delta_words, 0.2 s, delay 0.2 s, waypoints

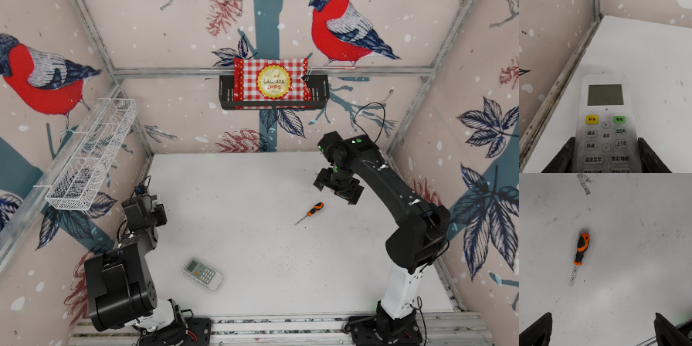R 251 686 483, 10 99 14, 83 -1 -55, 92. L -386 789 487, -24 59 77, 96 2 29, 55. Camera 884, 0 77 64, 100 0 0

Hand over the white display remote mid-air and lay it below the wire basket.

R right 1 near 1 tipaway 0 open 1 L left 32 down 54 away 11 tipaway 2 cw 2 close 40
